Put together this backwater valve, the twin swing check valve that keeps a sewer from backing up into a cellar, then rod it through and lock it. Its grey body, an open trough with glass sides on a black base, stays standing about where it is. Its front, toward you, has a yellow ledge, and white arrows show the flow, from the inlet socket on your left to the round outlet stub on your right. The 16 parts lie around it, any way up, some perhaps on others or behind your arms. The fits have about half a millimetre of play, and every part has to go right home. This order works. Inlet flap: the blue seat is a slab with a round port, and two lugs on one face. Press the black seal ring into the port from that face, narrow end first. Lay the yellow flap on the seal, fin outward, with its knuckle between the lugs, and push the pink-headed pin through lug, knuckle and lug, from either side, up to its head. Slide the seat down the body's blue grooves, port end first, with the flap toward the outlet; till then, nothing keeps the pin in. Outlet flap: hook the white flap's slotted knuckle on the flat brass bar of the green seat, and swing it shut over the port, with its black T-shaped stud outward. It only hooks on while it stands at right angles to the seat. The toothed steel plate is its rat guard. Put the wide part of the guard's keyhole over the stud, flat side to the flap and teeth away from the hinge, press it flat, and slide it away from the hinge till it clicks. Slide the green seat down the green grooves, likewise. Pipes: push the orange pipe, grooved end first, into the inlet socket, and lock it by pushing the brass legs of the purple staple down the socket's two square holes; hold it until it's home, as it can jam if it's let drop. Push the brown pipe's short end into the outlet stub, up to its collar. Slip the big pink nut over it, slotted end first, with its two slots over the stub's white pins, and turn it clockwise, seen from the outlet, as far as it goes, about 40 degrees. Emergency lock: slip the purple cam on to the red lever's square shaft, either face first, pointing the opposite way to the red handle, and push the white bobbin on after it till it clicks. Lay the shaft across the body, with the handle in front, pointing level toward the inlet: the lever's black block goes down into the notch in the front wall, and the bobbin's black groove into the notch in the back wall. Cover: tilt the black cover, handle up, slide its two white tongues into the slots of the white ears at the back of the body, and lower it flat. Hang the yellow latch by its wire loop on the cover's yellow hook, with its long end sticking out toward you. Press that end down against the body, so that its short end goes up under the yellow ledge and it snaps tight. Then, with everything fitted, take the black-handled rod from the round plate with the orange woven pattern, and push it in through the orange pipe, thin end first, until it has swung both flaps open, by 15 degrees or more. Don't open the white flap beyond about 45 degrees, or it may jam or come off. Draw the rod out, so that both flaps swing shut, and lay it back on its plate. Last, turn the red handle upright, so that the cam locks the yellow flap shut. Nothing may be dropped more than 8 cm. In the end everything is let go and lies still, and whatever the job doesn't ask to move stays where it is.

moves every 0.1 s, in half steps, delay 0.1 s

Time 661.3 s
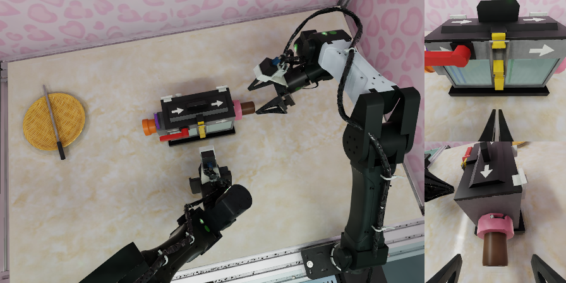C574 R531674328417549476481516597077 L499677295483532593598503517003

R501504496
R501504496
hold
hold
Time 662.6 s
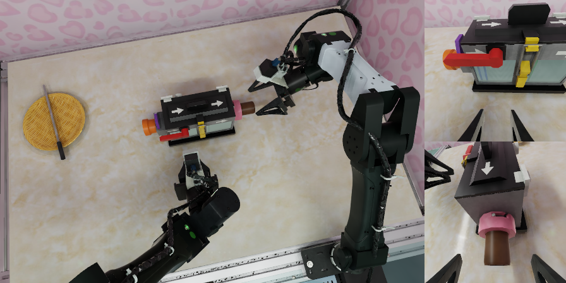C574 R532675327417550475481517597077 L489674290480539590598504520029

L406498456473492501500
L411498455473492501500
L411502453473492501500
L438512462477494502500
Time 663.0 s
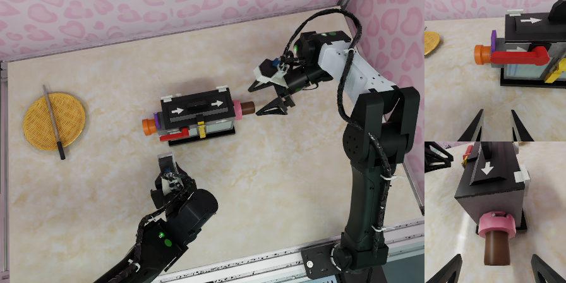C574 R532675327417550475481517597077 L477671286476546585597506524029

L433514465475494503500
L427516468473494503500
L407512464471492503500
L432510471477496504500
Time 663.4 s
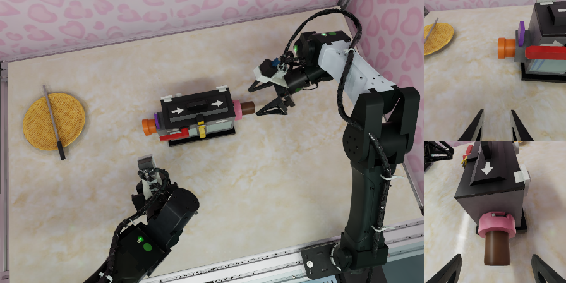C574 R532675327417550475481517597077 L464670281472555579596509528029

L437514478477500504500
L430522483475502505500
L409522485471498505500
L437514488477500504500
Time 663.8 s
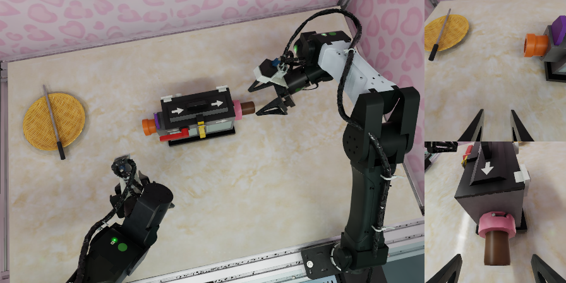C574 R532675327417550475481517597077 L452670280468561572594511532029

L448516496477504504500
L444520506477504504500
L426518515477502502500
L448510515484504501500
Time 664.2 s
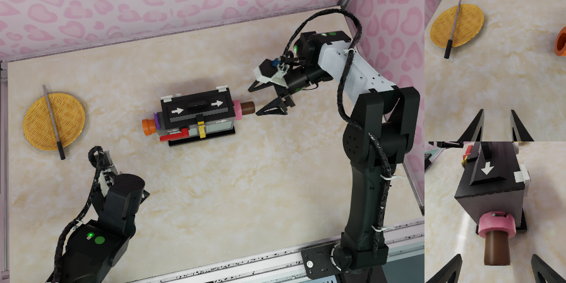C574 R532675327417550475481517597077 L440673280464568564592516534029

L457508523484506499500
L452506530484506499500
L434508537482502499500
L450506527486502499500
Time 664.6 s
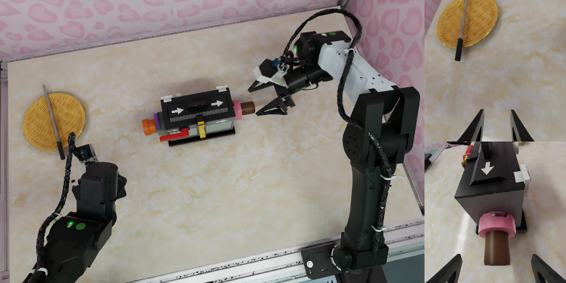C574 R532675327417550475481517597077 L431675282463572558592519535029

L456506526486506499500
L448506529484504499500
L433508534482502499500
L448506527488502500500
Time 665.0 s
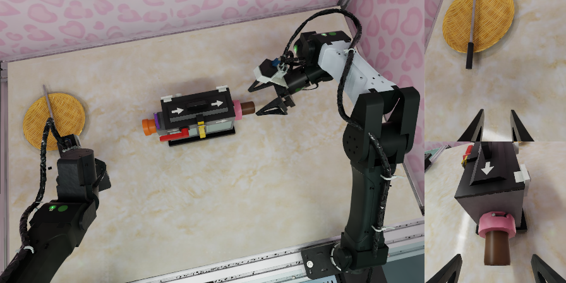C574 R532675327417550475481517597077 L421676285461576552591523535029

L461506521488504500500
L466506518488504498500
L461504523490502498500
L462502519492500499500
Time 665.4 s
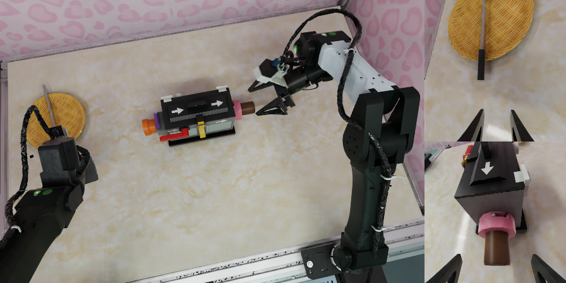C574 R532675328417550475481517597077 L411678289460580545590526536029

L477502514492502499500
L482502511492504499500
L482502511494502497500
L480502510
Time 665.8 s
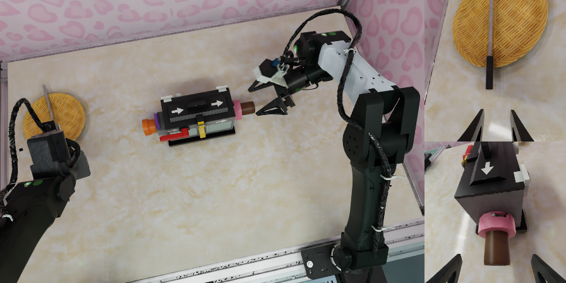C574 R532675328417550475481517597077 L407678291459581542590527535029

L482502511496500497500
L483502513494502499500
L483500513
L486500512
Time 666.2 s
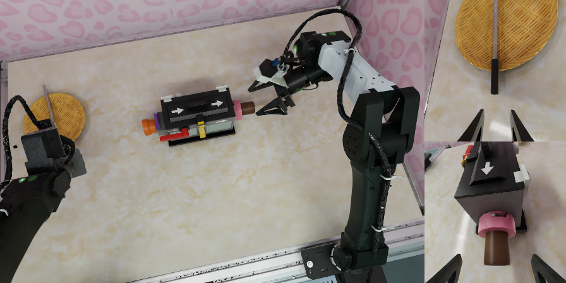C574 R532675328417550475481517597077 L404679292459582540590528535029

L491500506
L495500505
L497498506
L497498506
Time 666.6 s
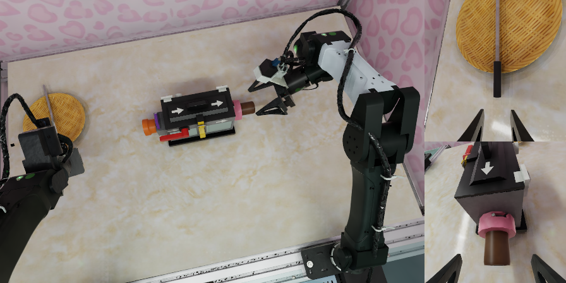C574 R532675328417550475481517597077 L403679292459582540590529534029

L497498506
L499500504
hold
hold
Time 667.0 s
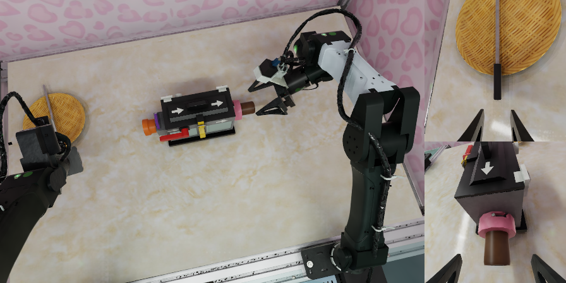C574 R532675328417550475481517597077 L403679293460582540590528534029

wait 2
L493510507
L488522512
L483532517
L482530521
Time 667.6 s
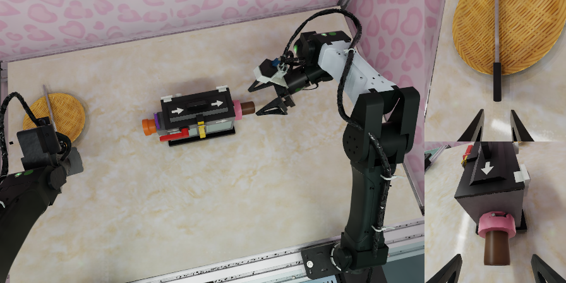C574 R532675328417550475481517597077 L402682293460584538590528533029

L488516522508500501500
L489508524510500502500
L489506524510500502500
L488510522510500502500
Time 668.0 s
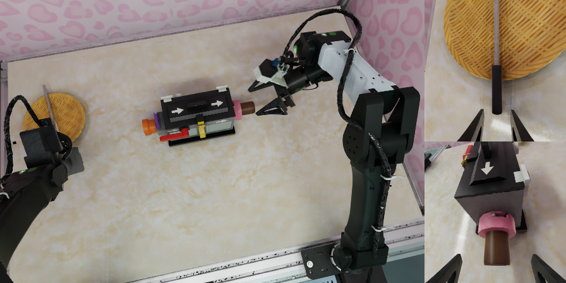C574 R532675328417550475481517597077 L400686294460584537590528533029

L488510520508500501500
L490508521508500501500
L493504517506500501500
L493504517506500503500
